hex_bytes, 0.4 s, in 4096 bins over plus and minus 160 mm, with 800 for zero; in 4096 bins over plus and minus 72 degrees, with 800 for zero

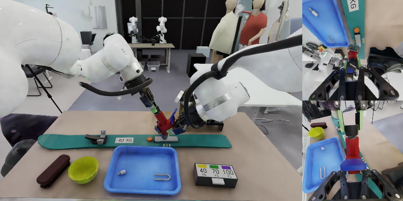R 92 473 615, -67 69 26, 36 0 93, 45. L 15 384 642, 50 85 -17, 9 15 98, 33. Camera 590, 0 47 88, 100 0 0

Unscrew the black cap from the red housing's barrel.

7FC80D7FF800800800F188027FC7F18027F7447FFF
